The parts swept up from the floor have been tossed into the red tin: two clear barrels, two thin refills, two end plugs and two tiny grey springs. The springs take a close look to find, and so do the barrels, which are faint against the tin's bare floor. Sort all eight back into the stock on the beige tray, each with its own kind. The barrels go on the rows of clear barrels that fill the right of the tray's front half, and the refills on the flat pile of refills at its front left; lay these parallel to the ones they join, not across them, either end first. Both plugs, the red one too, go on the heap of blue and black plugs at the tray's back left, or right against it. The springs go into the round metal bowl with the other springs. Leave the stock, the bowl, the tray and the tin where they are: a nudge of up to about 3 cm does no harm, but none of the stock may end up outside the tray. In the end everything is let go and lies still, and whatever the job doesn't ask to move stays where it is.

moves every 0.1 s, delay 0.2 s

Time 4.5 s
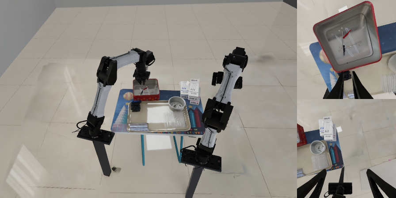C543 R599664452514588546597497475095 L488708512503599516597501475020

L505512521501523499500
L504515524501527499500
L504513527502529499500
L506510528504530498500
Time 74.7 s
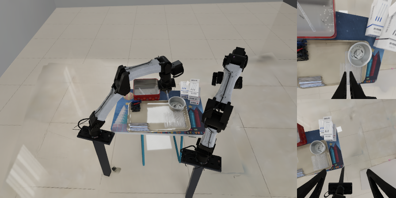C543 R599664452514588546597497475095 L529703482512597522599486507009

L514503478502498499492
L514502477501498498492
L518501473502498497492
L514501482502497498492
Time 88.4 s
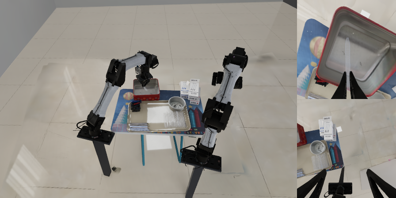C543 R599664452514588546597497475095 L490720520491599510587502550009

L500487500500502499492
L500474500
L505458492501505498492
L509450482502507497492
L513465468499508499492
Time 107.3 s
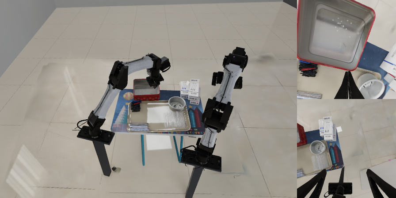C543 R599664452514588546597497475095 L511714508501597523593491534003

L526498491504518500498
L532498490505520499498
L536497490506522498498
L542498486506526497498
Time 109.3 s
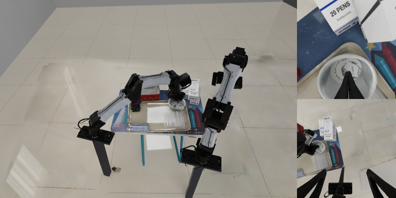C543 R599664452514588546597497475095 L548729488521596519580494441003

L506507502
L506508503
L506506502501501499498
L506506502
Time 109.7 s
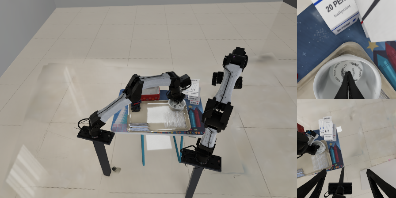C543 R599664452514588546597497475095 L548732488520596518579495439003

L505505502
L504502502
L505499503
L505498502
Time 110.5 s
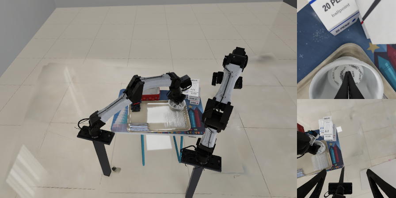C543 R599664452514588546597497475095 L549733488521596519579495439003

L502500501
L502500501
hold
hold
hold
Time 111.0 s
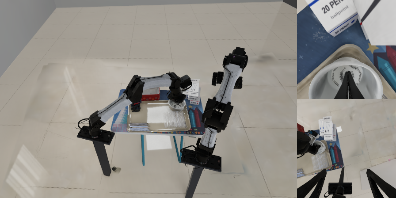C543 R599664452514588546597497475095 L549733488521596519579495439003

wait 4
L500499500500500500518
L500499500500500500518
L500489500500500498514
L499479499501500497500
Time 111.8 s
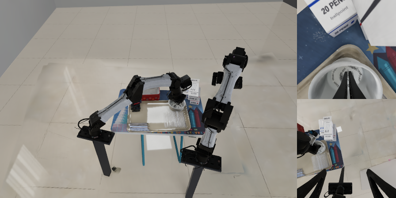C543 R599664452514588546597497475095 L550733488522596519579494439012

L496467501503508497500
L493455503504515497500
L486448508505522498500
L480443513505526499500
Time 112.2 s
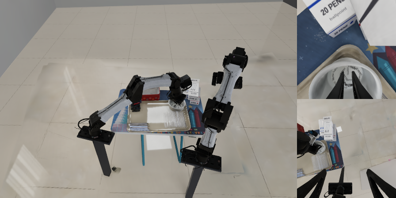C543 R599664452514588546597497475095 L550732488522596519577495436020

L471450517504528501500
L466460518503529504500
L464471515502530506500
L464476512501531506500
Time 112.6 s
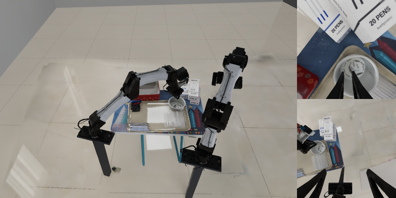C543 R599664452514588546597497475095 L545722494526595519560499420020

L465477510501532505500
L465475510501532504500
L465475511501533503500
L465477511501533502500
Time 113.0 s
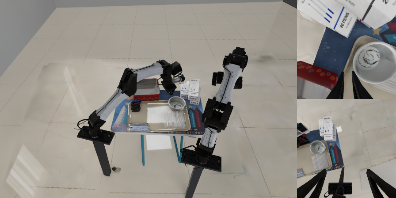C543 R599664452514588546597497475095 L535720502523596513537504407020

L465479511500533502500
L465480510500533501500
L466482509500533501500
L468483510501533500500
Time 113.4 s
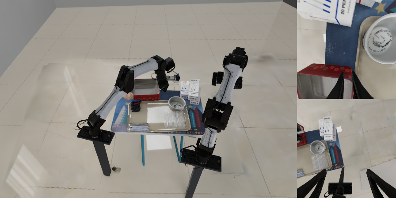C543 R599664452514588546597497475095 L525720509520598508509506401020

L469487509501533499500
L470491509501533499500
L471498507500533500500
L473502505499532500500
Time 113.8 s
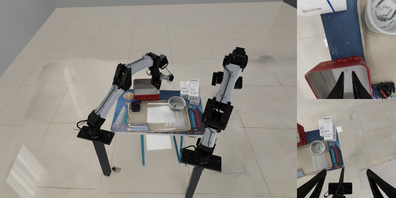C543 R599664452514588546597497475095 L514720516519598503480507402020

L483501498498524500500
L487509494496522501500
L490515492495521501500
L489520492494520502500
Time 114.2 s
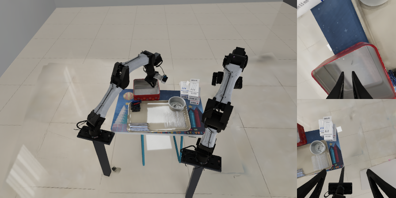C543 R599664452514588546597497475095 L507721522518598502455510411020

L491518491493515501500
L492517492493510501500
L494514491493506501500
L496513490493504500500
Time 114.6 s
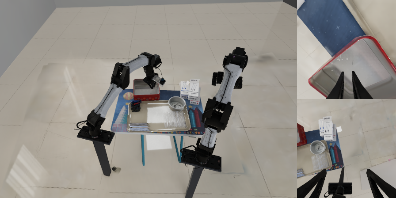C543 R599664452514588546597497475095 L505725523516599500440509420020

L497513490493503500500
L496512490493503500500
L496514490492502500500
L496515491492502501500
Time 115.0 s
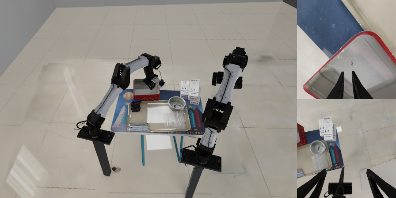C543 R599664452514588546597497475095 L505728523515599498436508423020

L496512491493501500500
L498507491494500499500
L498500491495500499500
L498499491495500499500
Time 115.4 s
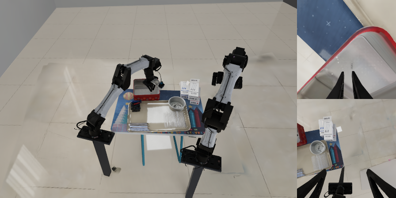C543 R599664452514588546597497475095 L504732523513599496435505424020

L498498491495500499500
L498498491495500499500
L498498492495499499500
L497499493496499499500
L497499494497499500500
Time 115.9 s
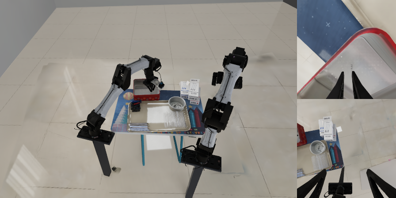C543 R599664452514588546597497475095 L504732523514599495435505425020

L498498496
L500493500
L501493501
L501493502
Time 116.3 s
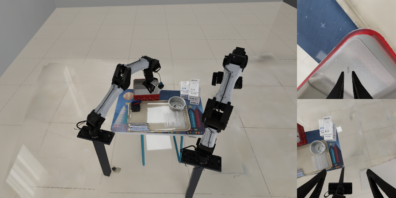C543 R599664452514588546597497475095 L503734521513599490435502424020

L502493502
L502493502
L502493502
L502494502
L501495502
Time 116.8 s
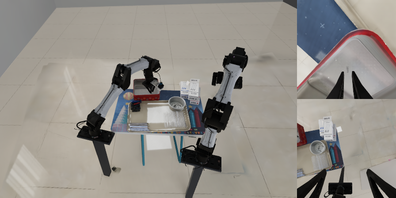C543 R599664452514588546597497475095 L503734521513599490435501424020

L501496501
L501496501
L501498501
hold
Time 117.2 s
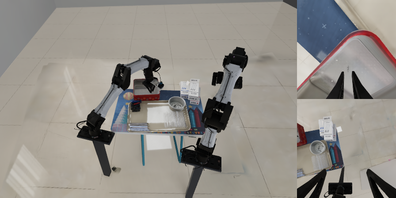C543 R599664452514588546597497475095 L503733521514599491435502424020

L500502501
L500502500
L500502500
L500502500
L500502500
L500502500
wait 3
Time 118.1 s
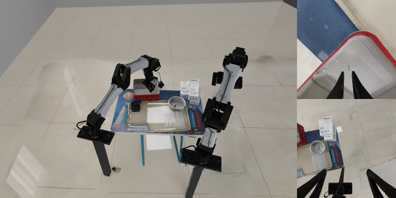C543 R599664452514588546597497475095 L504732521515599492435503424020

L499506499499500501500
L498511498498500502500
L498515498497500502500
L498519498496500503500
L498523498496500503500
L498526497496501503500
L497528497495500504500
L497530497495500504500
L496529497495500504500
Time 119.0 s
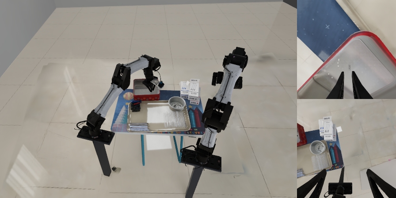C543 R599664452514588546597497475095 L504732522515599492435504424020

L497526498495500504500
L497523499496500503500
L496523499496500503500
L495522497496500503480
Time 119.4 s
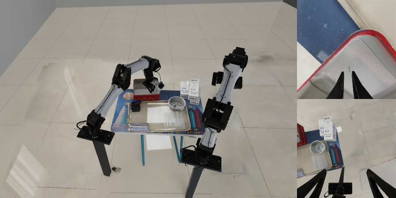C543 R599664452514588546597497475095 L504734522514599491435503424020

L495522497496500503480
L495522497496500503494
L495520498496500503500
L495519498496500503500
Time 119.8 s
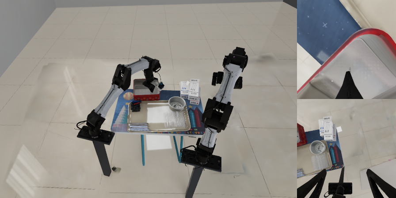C543 R599664452514588546597497475095 L504735522514599491435503424000

L496516498496500503500
L497504499498500501500
L497498498499500501500
L497486498502500499500
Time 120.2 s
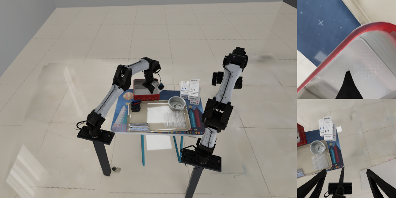C543 R599664452514588546597497475095 L504737522513599489435500424000

L497474498503500498500
L497461498505500496500
L499449500507500495500
L500442501509500494500
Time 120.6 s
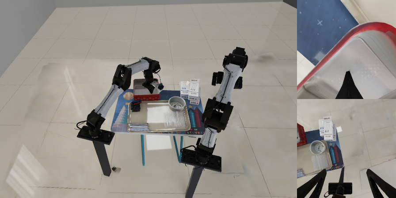C543 R599664452514588546597497475095 L503737521513599489436500424000

L502438502510500493500
L501449501508500494500
L500462500506501496500
L499473498504501498500
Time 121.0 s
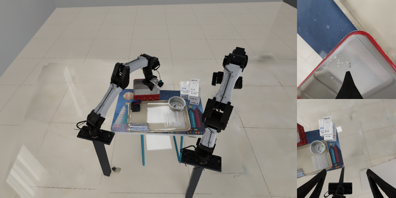C543 R599664452514588546597497475095 L503728522517598493436506424000

L499477498503500498500
L499477498503500498500
L499477499504500498500
L499478499504501498500
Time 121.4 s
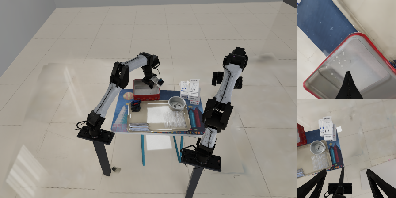C543 R599664452514588546597497475095 L503726522517598494436507424000

L500480500503500498500
L501488501
L501498500
L501502501
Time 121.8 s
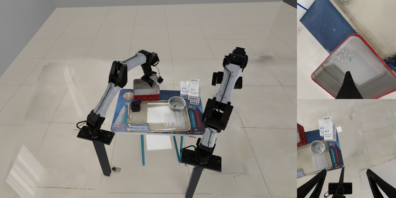C543 R599664452514588546597497475095 L503720521519598497436510424000

L502502502
L502502502
L502502502
L501504500
L500506499
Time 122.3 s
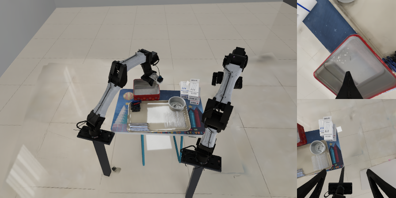C543 R599664452514588546597497475095 L503719521520598498436511424000

L500506499
L500506499
L500506500
L499516497498501502520
L499523495496501503520
L498529493495501504515
L499525496496500503500
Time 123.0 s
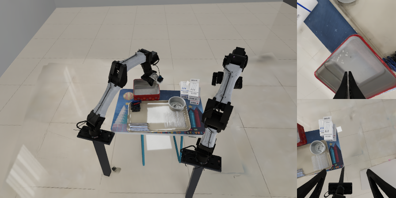C543 R599664452514588546597497475095 L503719521519598497436511424012

L499522497497500502500
L500519499
L501518499498500502500
L501517500
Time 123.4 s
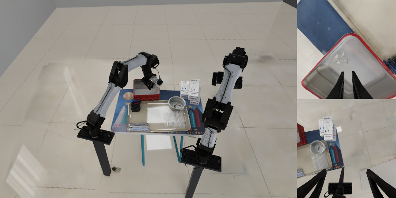C543 R599664452514588546597497475095 L502725520516598494436506424020

L501516500
L502514500
L502513500499501501500
L501511499
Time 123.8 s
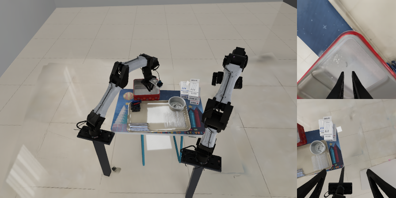C543 R599664452514588546597497475095 L501729520515599492436504424020

L501509499
L501506499
L502503499
L502503499
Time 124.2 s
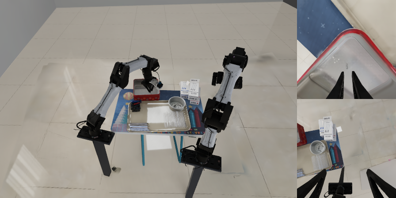C543 R599664452514588546597497475095 L502731520514599492436503423020

L502503499
L502503499
L501503500
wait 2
L501498501
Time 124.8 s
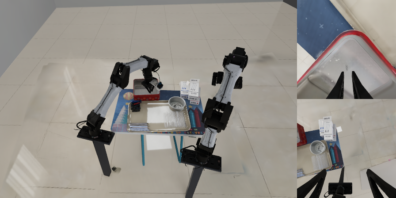C543 R599664452514588546597497475095 L502732520514599491435502424020

L501498501
hold
hold
hold
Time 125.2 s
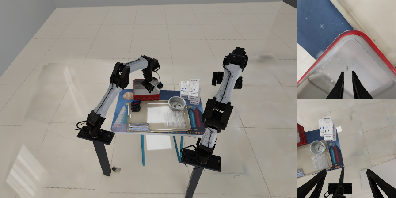C543 R599664452514588546597497475095 L502732520514599491435503424020

hold
L501504501
L502509502499499500500
L502513502499499501500
L501516501498499501500
L500517499497500502500
L500517500497500502500
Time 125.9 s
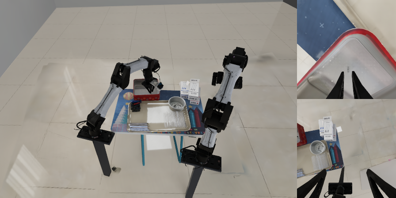C543 R599664452514588546597497475095 L502734520514599491435502424020

L500513500
L498510498
L497510497498499502500
L496510497498499502500
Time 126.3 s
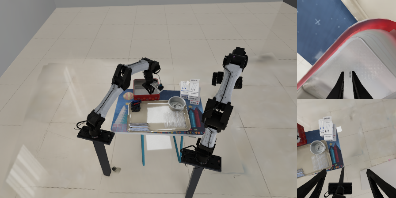C543 R599664452514588546597497475095 L503738521513599490435501424020

L496510498498499502500
L496510498498499502500
L496510498498499502480
L496510498498499502480
L495510497497499502493
L495510497497499502500
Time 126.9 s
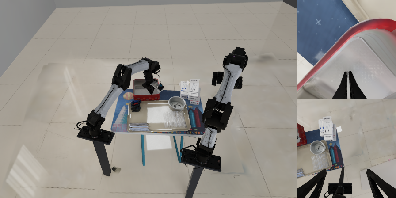C543 R599664452514588546597497475095 L503738521513599490435501424005

L496510497497499502500
L497510496497500502500
L497504496498500501498
L497498496499500500498
L497485496501500499498
L497472496503500498498
L497459496504500496498
L497446496506500495498
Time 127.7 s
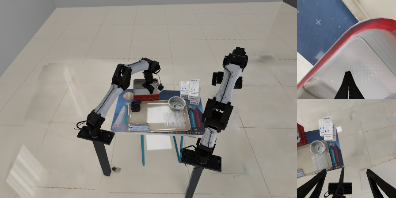C543 R599664452514588546597497475095 L503738521514599491435502424003

L499438498508500493498
L502431501510500492498
L503436504510500492498
L503447504508500493498
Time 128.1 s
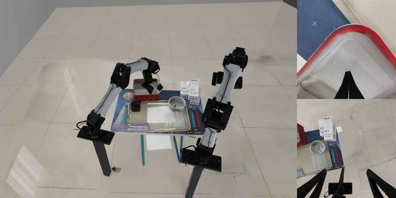C543 R599664452514588546597497475095 L502735519513599490435501424003

L502457503507499494498
L502460503506500494498
L503461503507500494498
L503460503507500494498
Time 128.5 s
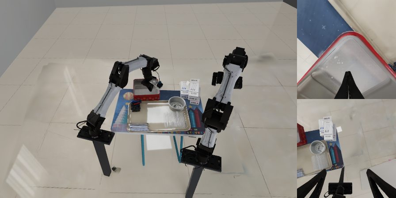C543 R599664452514588546597497475095 L502730519515599493435504424003

L503462503506500494498
L503469503505500495498
L502481501503500497498
L502492501
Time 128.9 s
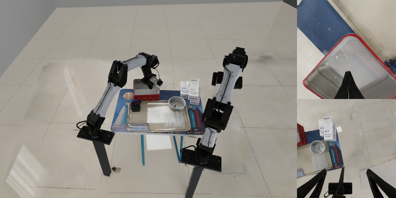C543 R599664452514588546597497475095 L502723520518598497435509424003

L502498501
L502499501
L502499501
L502499501
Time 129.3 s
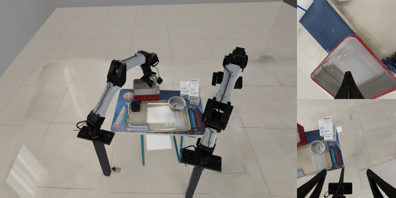C543 R599664452514588546597497475095 L502720520519598498436511424003

hold
hold
hold
L500502499
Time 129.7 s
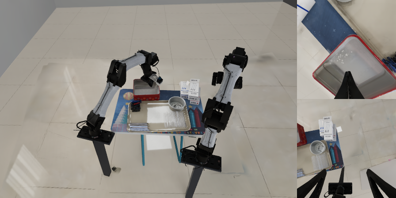C543 R599664452514588546597497475095 L502720520520598499436512424003

L500502499
L500502499
L500502499
L503491498500497499498
L505480496501495497498
L516474490501492496498
L525471483502489494498
L529472481502490494498
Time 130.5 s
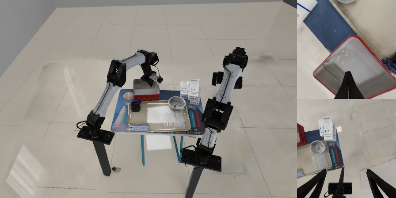C543 R599664452514588546597497475095 L503718520521598499438512422003

L533479477501489495498
L534488479499487495498
L535494482499486496498
L538495482499486495498
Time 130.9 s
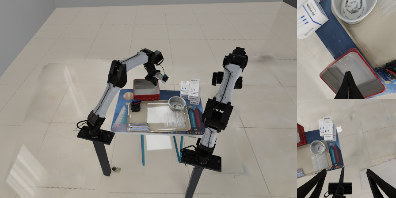C543 R599664452514588546597497475095 L511712513524597501445514418003

L541498482500485494498
L540504483499485495498
L540507484499485495498
L541508485499485495498
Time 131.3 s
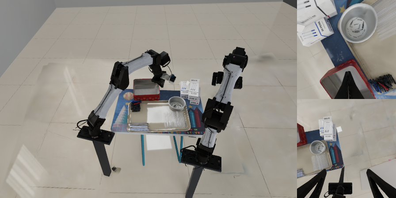C543 R599664452514588546597497475095 L523709504529596502455515412003

L541511488499485495498
L541518487499484496498
L541523487499484496498
L539523488499484496498
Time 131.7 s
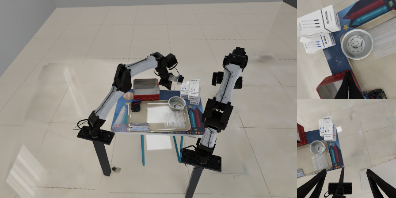C543 R599664452514588546597497475095 L534707496535594503467516407003

L535533493498484498498
L529541499498484500498
L524547503498485502498
L516539506499488502498
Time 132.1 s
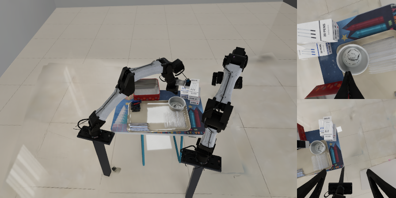C543 R599664452514588546597497475095 L545711488537593503478512403003

L511534509500490502498
L508529510501493502498
L508529509502494502498
L507532508501495503498
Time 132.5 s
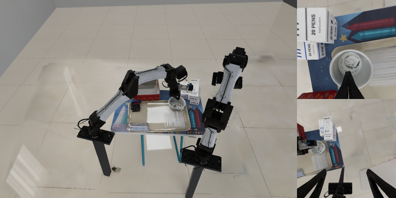C543 R599664452514588546597497475095 L547720487534594503488507401003

L506531508502496503498
L505526507502497503498
L505522507503498502498
L506521507503498502498
